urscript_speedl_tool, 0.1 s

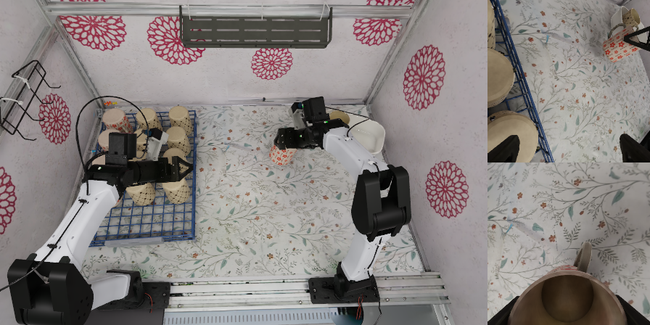R 155 779 564, -36 82 44, 93 29 23, 81. L -185 714 416, 61 65 46, 79 -55 -27, 91. Camera 913, 1 85 52, 100 -1 0

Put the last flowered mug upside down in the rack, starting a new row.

speedl(in_tool([-0.011, -0.116, -0.009, 0.51, 0.12, 0.49]), a=5) # right
rq_move(145) # right
speedl(in_tool([0.026, 0.055, 0.005, -0.34, 0.08, -0.52]), a=5) # left
rq_move(0) # left
